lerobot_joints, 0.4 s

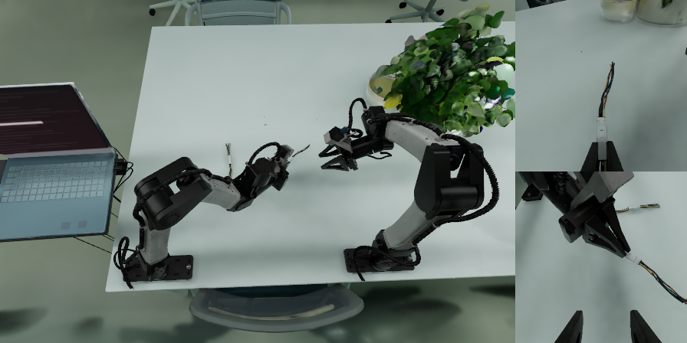R joints 1 98 64 -58 -58 -86, 284 -182 132, -4 84 -54, 99 -2 -10, 41. L joints -56 114 49 43 -10 -3, 309 -71 76, 66 -65 -37, -71 -70 -2, 7. Camera -127 43 858, 46 -2 -89, -4 -100 0
{"right_j1.pos": 1.2, "right_j2.pos": 98.2, "right_j3.pos": 64.0, "right_j4.pos": -58.4, "right_j5.pos": -57.7, "right_j6.pos": -86.3, "right_grip.pos": 44, "left_j1.pos": -55.5, "left_j2.pos": 114.1, "left_j3.pos": 48.5, "left_j4.pos": 43.2, "left_j5.pos": -10.3, "left_j6.pos": -2.6, "left_grip.pos": 8}

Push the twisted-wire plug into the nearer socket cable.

{"right_j1.pos": -11.5, "right_j2.pos": 85.4, "right_j3.pos": 57.6, "right_j4.pos": -60.5, "right_j5.pos": -52.3, "right_j6.pos": -85.3, "right_grip.pos": 45, "left_j1.pos": -61.6, "left_j2.pos": 122.0, "left_j3.pos": 60.7, "left_j4.pos": 32.1, "left_j5.pos": -31.6, "left_j6.pos": -15.0, "left_grip.pos": 0}
